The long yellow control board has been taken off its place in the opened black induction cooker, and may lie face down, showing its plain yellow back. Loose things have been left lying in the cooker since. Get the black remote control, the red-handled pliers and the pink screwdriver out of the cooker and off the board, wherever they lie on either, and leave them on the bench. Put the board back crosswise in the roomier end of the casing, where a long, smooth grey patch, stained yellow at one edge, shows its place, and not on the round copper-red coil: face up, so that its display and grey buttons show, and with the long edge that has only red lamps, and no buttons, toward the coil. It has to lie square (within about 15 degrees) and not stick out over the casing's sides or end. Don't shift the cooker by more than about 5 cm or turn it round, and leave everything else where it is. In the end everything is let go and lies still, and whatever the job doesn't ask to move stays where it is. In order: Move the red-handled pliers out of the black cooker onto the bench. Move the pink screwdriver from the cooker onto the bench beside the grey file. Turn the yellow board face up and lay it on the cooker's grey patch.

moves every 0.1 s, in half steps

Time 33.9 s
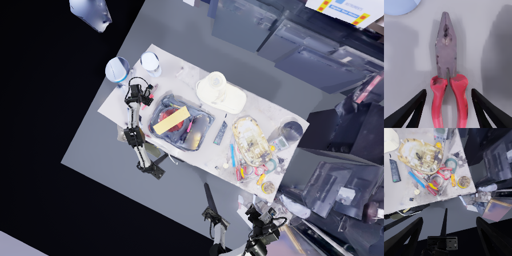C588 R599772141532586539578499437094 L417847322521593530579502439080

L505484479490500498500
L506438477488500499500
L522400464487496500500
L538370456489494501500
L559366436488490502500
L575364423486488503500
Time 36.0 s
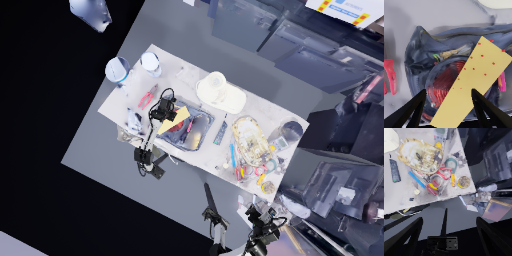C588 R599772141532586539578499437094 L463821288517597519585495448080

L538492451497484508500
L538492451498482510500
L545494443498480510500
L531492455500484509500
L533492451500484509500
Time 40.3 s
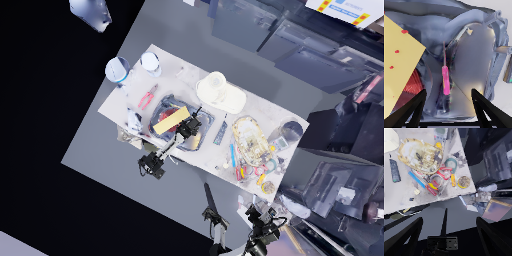C588 R599772141532586539578499437094 L497827264511598517592496461080

L488512495498498510500
L488510495497498508500
L488510495497498508500
L488510495497498508500
L487532493496494509495
L486550491496492509495
L486552491496492509492
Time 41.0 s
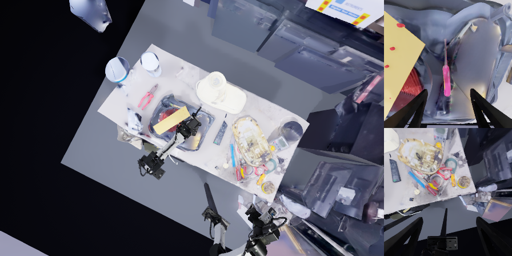C588 R599772141532586539578499437094 L496829264510598517593497462076

L489554497496492509492
L494544501498494505492
L496534502500494504492
L494532501500496504492
L495530503500496504492
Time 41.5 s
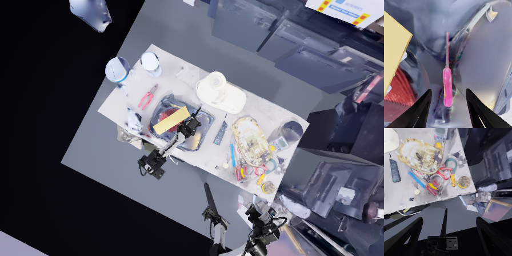C588 R599772141532586539578499437094 L496836263508598515594497465059

L495532503500496504492
L494528501499496507492
L491528500499498507492
L491526500501498506492
L491528500501498506492
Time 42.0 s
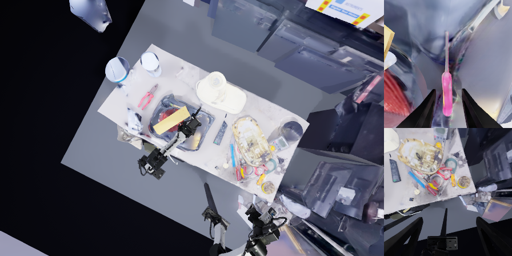C588 R599772141532586539578499437094 L496839263508598515594497465044

L491526500501498506492
L491520500498498505492
L493520499498498505494
L495520498
L495520496
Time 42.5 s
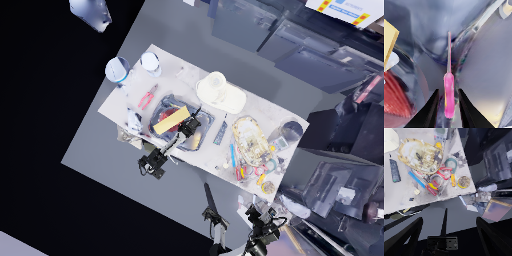C588 R599772141532586539578499437094 L495840264507598516594499466034

L495520496
L495520496
L495520496
L495520496
L495520496
L496520497
L495520496497498504495
L494518497497500504495
L495518494496500505492
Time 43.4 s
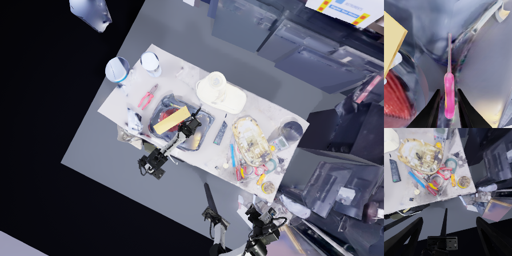C588 R599772141532586539578499437094 L496840264508598517594499466029

L493518495496500505492
L492518493496500505492
L491518491494500505492
L490518489494500505492
L488518490494500505492
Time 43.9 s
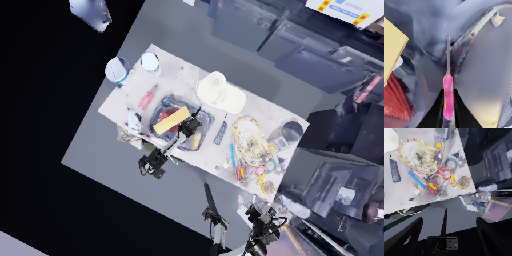C588 R599772141532586539578499437094 L496839265508598518594498466015

L487518489494500505493
L487518489492500506494
L488518486492500506495
L488520486492500506495
L488520486492500506506
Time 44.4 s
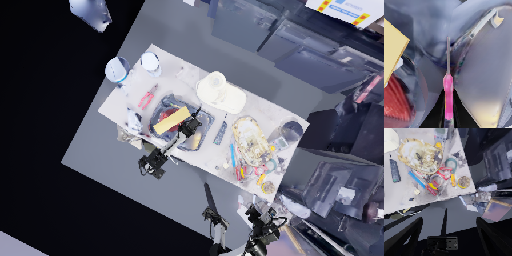C588 R599772141532586539578499437094 L496839265509598519594498466012

L486520487492500506500
L486518487492500506500
L486520487492500506500
L488518486492500506500
L488518486492500506500
L486518487492500506500
L486520487492500506500
L486520487492500506500
L491474478492506506500
L494428471492512506500
L507402449493528508500
L522378430494542505500
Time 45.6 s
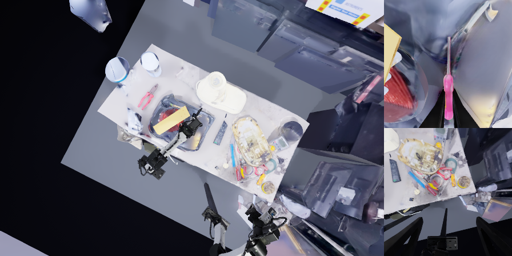C588 R599772141532586539578499437094 L496837263506599516593500464012

L532392414496550502500
L530406406498550501500
L523418418499542498500
L525430422501540497500
L527440421500540496500
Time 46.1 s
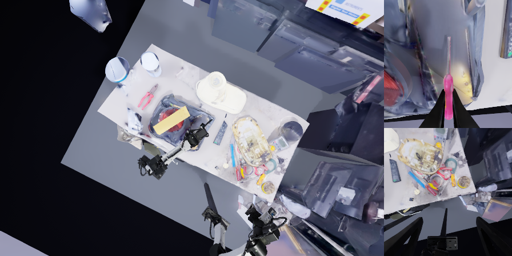C588 R599772141532586539578499437094 L505829246506599511579502439012

L527442423502540495500
L530444415501540493500
L526448412501540493500
L522452416500538496500
L522462416500540496500
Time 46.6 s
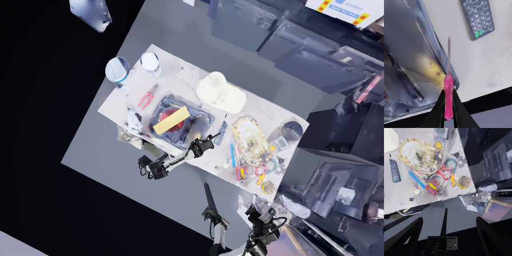C588 R599772141532586539578499437094 L513828232509599510565502424012

L523470418500542496500
L519474427499538494500
L519492432501540493500
L522506439500542491500
L525510449502540490500
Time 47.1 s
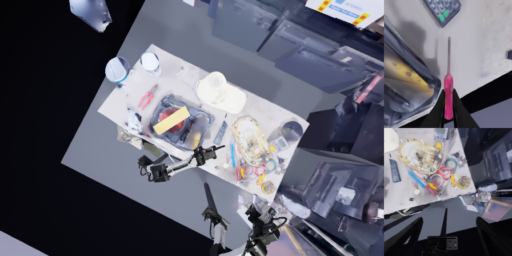C588 R599772141532586539578499437094 L517832217509599506544502410012

L531520452501538488500
L532532457501536488500
L529544460500536491500
L523536470501528493500
L520530483501520493500
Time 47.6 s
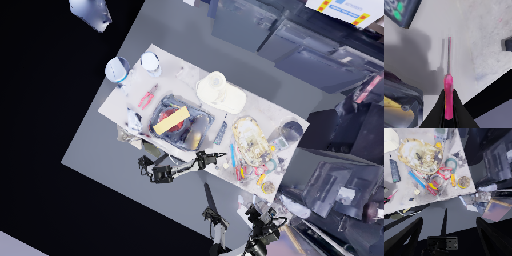C588 R599772141532586539578499437094 L520841209512599505528501404012

L516522492500514491500
L513522495499510494500
L511522494499510494500
L511516494498508496500
L509506495498508496500
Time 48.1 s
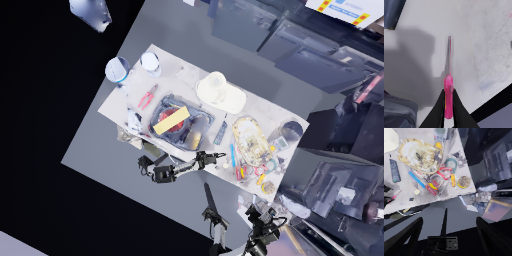C588 R599772141532586539578499437094 L522848209515599505525502403012

L506506495498508496500
L503510494499508498500
L499514494497508499500
L499516494498508501500
L498514492496508502500
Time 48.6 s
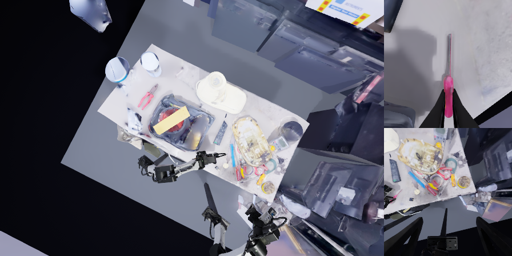C588 R599772141532586539578499437094 L523849209516598506525502403012

L496512493496508502500
L496510493496508502500
L496510493496506502500
L496510493496506502500
L496510493496506502500
L496512493496506502500
L496510493496506502500
L496510493496506502500
L496510493496506502540
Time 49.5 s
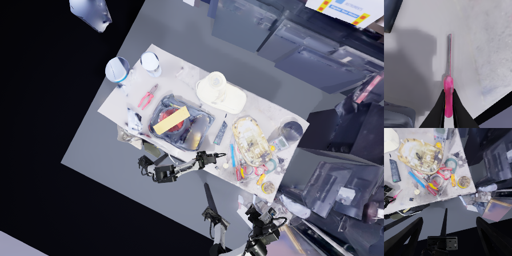C588 R599772141532586539578499437094 L523849210517598506525502403020

L496510493496506502540
L494512489496506502540
L492512484493508504540
L491512482493508504535
L488514481492508506515
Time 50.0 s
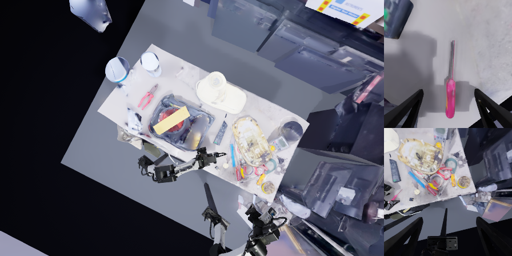C588 R599772141532586539578499437094 L524849211519598508525503403092

L485514481493508508500
L485514481493508508500
L484514481493508508500
L485514483493508508500
L484468481493508508500
L484424481493508508500
L477382490493506508500
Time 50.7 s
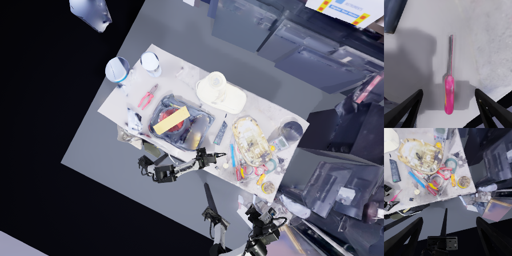C588 R599772141532586539578499437094 L523848210515599506525502403093

L479342502496502502500
L482360505
L462356518496500497500
L439362534495494503500
L422374549496492505500
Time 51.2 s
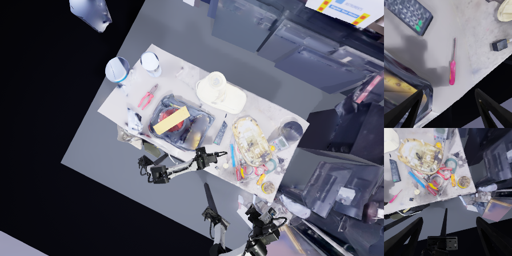C588 R599772141532586539578499437094 L520830213513599505528501404093

L419382553496492502500
L417398545496496500500
L419416544496498500500
L418428547496498497500
L417436548498498496500
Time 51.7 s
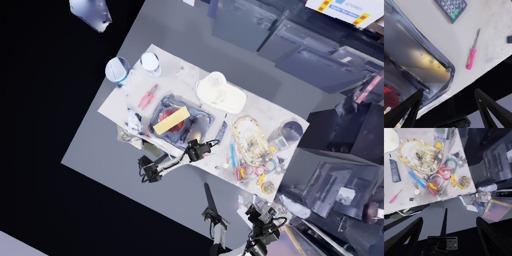C588 R599772141532586539578499437094 L507820226511599505537501407093

L437446526
L432456522497504499500
L430460525496504500500
L416460534496502500500
L409456545496498500500
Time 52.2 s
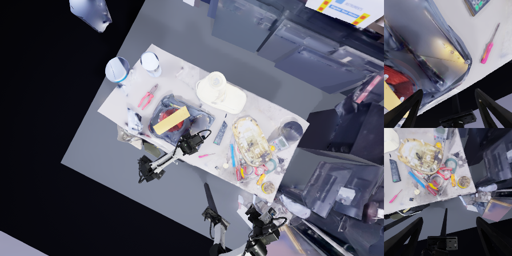C588 R599772141532586539578499437094 L496817237509599505543500410093

L410454540497500499500
L415456535497502499500
L438460514497506499500
L438460514497504499500
L433458519497504499500
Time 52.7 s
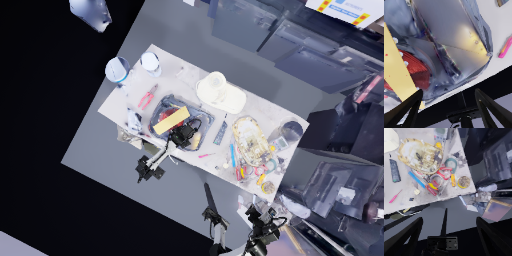C588 R599772141532586539578499437094 L484816247507600504547500412093

L422454532497500499500
L440454522
L444450522501504497500
L445448529500504496500
L434448539501502497500
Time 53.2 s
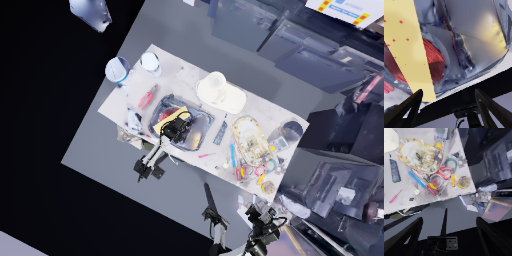C588 R599772141532586539578499437094 L473815254505600503551500414093

L448456529
L458474531497504499500
L463490537496506500500
L462494549496504500500
L466488538
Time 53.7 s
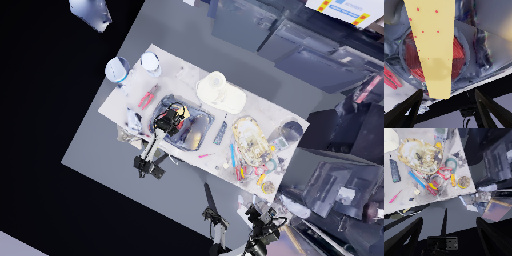C588 R599772141532586539578499437094 L462815266504600503556500417093

L488490529
L504492521501508497500
L510496524503508496500
L511496526504506495500
L510490524506506495500
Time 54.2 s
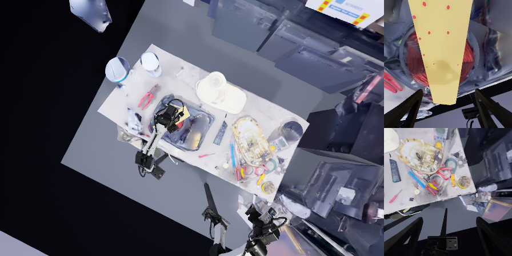C588 R599772141532586539578499437094 L462820270503600500555499417093

L510484524506506495500
L509482522506506495500
L507482523506506495500
L506482520504504495500
L506482520504504495500
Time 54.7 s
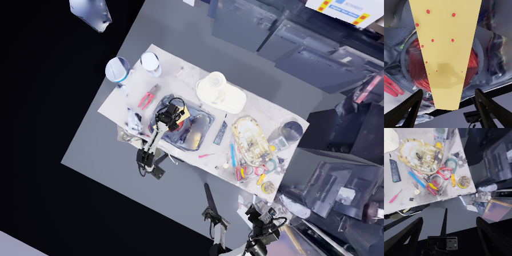C588 R599772141532586539578499437094 L463823273503600501555499416093

L504478516504504495500
L502476512504504495500
L500472509504504495500
L500470509504504495500
L502472508504504495500
L500472509504504495500
L499472507504504495500
L501472506504504495500
L501472506504504495500
L501472506504504495500
L501472506504504495500
L499474507504504495500
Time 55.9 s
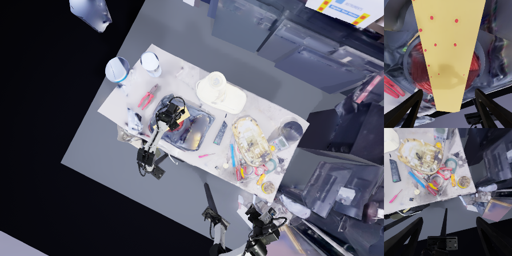C588 R599772141532586539578499437094 L464823274504600502555499416093

L499476503503504496500
L497482499
L497484495
L497484495
L497486495
L497486495
L499486494
L498486492
L498486492
L496486493
L498486492
L498486492
L498486492
L497506495500500496500
L498524496501500493500
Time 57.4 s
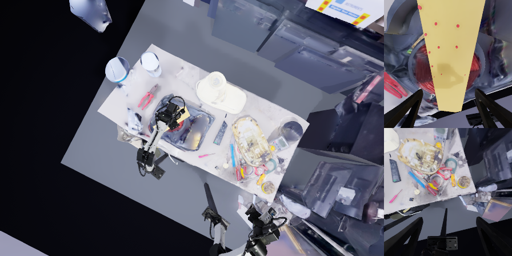C588 R599772141532586539578499437094 L464822276505600503554500416093

L498528496503500492500
L498530496503500492500
L503522501505500493500
L505512502505502493500
L504510500504502495500
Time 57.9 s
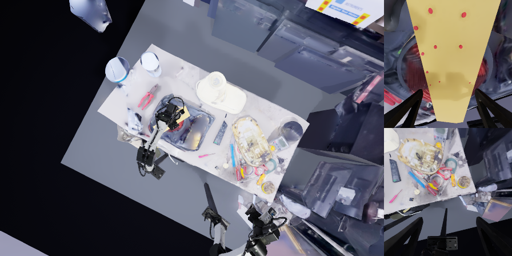C588 R599772141532586539578499437094 L464828276507600503554499416093

L504510498
L502516495
L501514493
L502514490
L503516492
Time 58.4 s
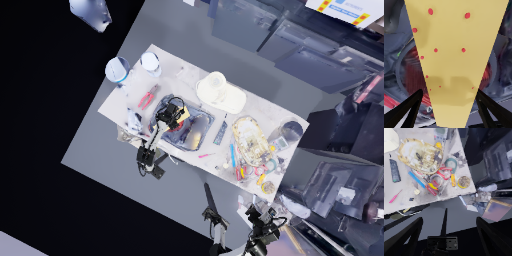C588 R599772141532586539578499437094 L464830276507600504554500416093

L503518489
L502514490
L502510490
L502506490
L502504490
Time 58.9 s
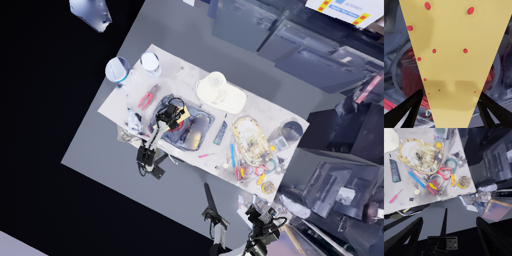C588 R599772141532586539578499437094 L464832276507600505554500416093

L503504489
L502504487
L501504488
L501504488
L502504487
L502504487
L501504488
L501504488
L502504487
L501504488
L501504488
L501504488
L502504487
L501504488
L502502490
L502502490
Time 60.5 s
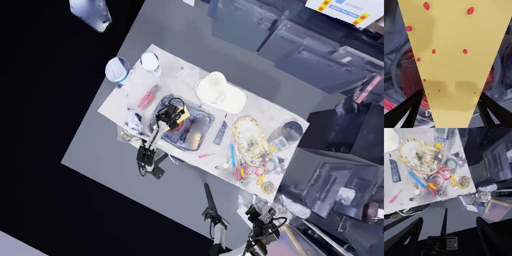C588 R599772141532586539578499437094 L464832276507600505554500416093

L502502490499500498460
L502502490499500498460
L501502488499500498460
L501502488499500498460
L501502488499500498460
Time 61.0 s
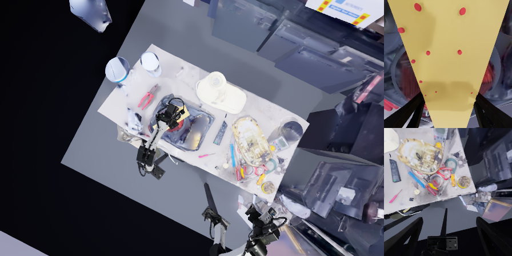C588 R599772141532586539578499437094 L464832276508600505554500416079

L502502490
L501502488
L502502490
L502502490
L502502490
L502502490
L502502490
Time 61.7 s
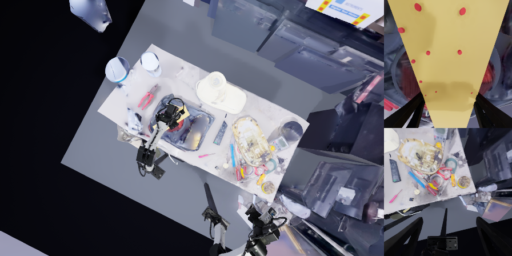C588 R599772141532586539578499437094 L464832276508600506554500416079

L502502490
L502502490
L501502493
L499502494
L500502496
R491502514505502504500 L502472495
R483504527512502510500 L501442493
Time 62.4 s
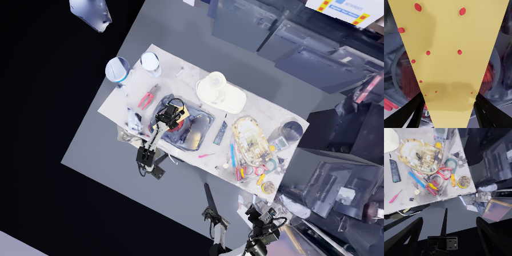C588 R599772141532586539577500437094 L464832276508600505554500416079

R477506539516504514500 L501414493
R479506538516502514500 L502412504
R475504547520504517500 L516404496512506492490
R472504555523504518500 L524402481519510488490
R470504556522504520500 L528402476519512485490
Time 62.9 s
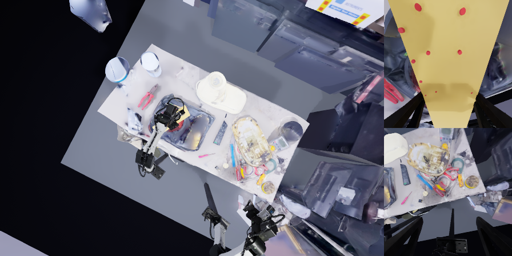C588 R595773147525586544576511436094 L466821275512599507553500415079

R468504564524504524500 L542402469530518480490
R464504570528506528500 L550416463533522476490
R459510582528506533500 L558426461536526474490
R458512585528506537500 L570422475544526468490
R459508586527506538500 L574420486549526464490
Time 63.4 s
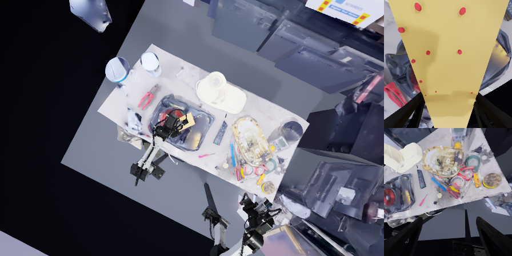C588 R588774158513583555570531436094 L475810263526595519541507409079

R459508586525506539500 L575418488550526463490
R457508586523506540500 L577416492550528461490
R454508585522504543500 L580414493551528460490
R454508585520504544500 L581416492552528457490
R454508585520504544500 L580414490552528457490
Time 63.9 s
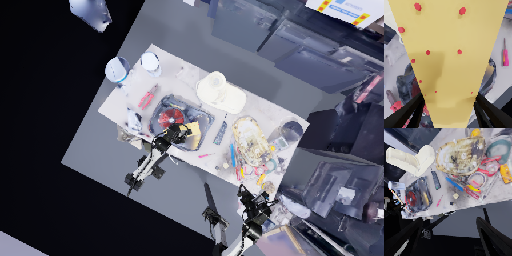C588 R580776171497577563559552438094 L486803255547583531528519406079

R454508585519502544500 L583412491553528454490
R453506583517502545500 L584408492554528452490
R453504583514500545500 L586408492554528452490
R450506582512498545500 L585406490555528449490
R449504580511498546500 L587404489555528449490
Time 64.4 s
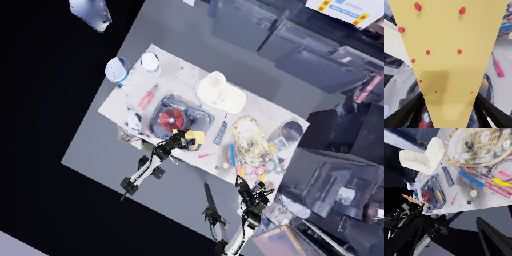C588 R572779184480571568543568441094 L498800247568565534515533407079

R449500580511496546500 L583402486556528446490
R451498579508496546500 L585400485556528444490
R451494579508496546500 L584398484555528442490
R449486580507494544500 L583396482556528439490
R449480580509494543500 L582394480556528439490
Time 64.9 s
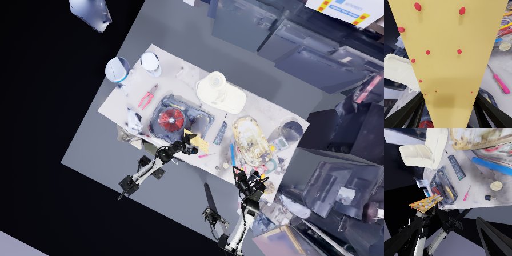C588 R565783197462564567524576440094 L510799240585543530507548412079

R448478579507492544500 L581402478555528437490
R449482576505492545500 L582414476554528438490
R449484576501490545500 L579422475552528439490
R448486574499490546500 L576420472553528437490
R445486571498488544500 L572418469554526434490
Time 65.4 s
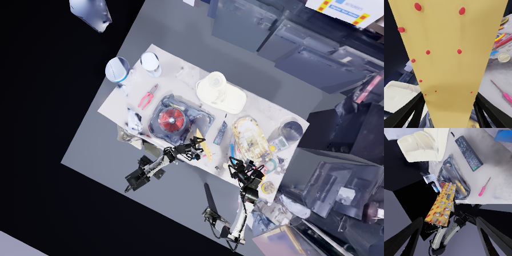C588 R558783210446555564506578438094 L523801233597518518503561421079

R443488568495486543500 L569420464554524431490
R435486554496484536500 L548414475544516441490
R433486539499484528500 L523406488535508450490
R432486522499484521500 L504400500528500458490
R450484517502486517500 L502414504523498466490
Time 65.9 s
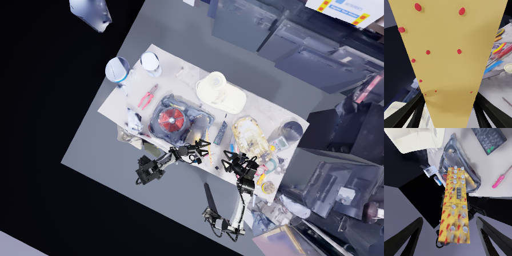C588 R549784218435549559498576435094 L531799228600499508506571429079

R458486515504488512500 L503434505517498476490
R465492511503488510500 L504444507514498479490
R464496509502488508500 L504448507513496482490
R463496510504488507500 L504448507513496482490
R464496509504490507500 L502450508513496482490
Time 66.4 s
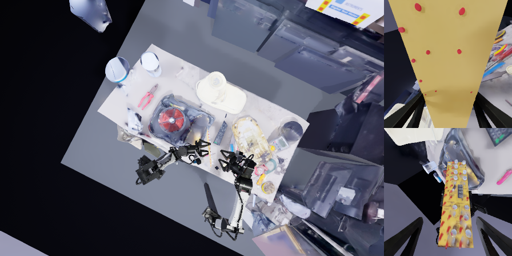C588 R543782218431547556499576435094 L531797228600496508508572431079

R466496509503490505500 L503450510512496480490
R467496506501490506500 L503448510512496480490
R471498506501490506500 L504450507511496483490
R479498507501492506500 L504452507511496483490
R483498507501494506500 L503454510511496483490
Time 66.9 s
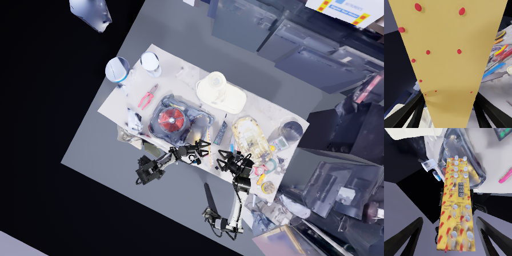C588 R540782219430546554500576435094 L531797227600496507508572431079

R483498507501494506500 L503454510511496483490
R483498507501494506500 L503452510511496483490
R485498506501494506500 L503452510511496483490
R485498506503494505500 L503454510511496483490
R485498506501494506500 L503454510511496483490
R485498506501494506500 L503452510511494483490
R485498506501494506500 L503452510511494483490
R485498506501494506500 L503452510511494483490
R485498506501494506500 L504454512511494483490
R486498507503494505500 L502452512511494483490
R489498506502496504500 L503456510510494484490
R496496505 L503458510510496484490
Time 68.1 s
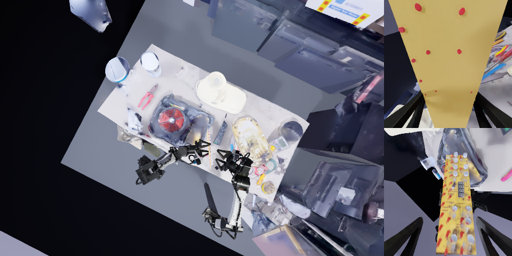C588 R539783219428545553500576435094 L531796227600495507509572432079

R499494503 L503458510509496486490
R499494503 L504460512509496486490
R499496503 L505462509509496486490
R499496503 L503462510509496486490
R499494503 L503460510509494486490
R499496503 L503462510509494486490
R499496503 L503462510509496486490
R499496503 L503462510509496486490
R499496503 L503462510509496486490
R499496503 L503462510509496486490
R499496503 L503462510509494486490
R496502497502498504500 L502468508507496487490
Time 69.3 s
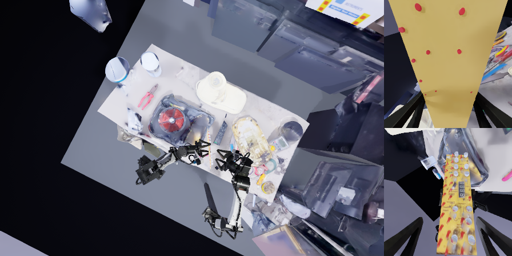C588 R538782219428544553500576436094 L530796227600494507509573432079

R495510494 L501474506506496490490
R495512491 L501472506506496490490
R493520486498500505500 L501478506505496493490
R492516484498500505500 L500482504505498493490
R491508482 L500484504503498494490
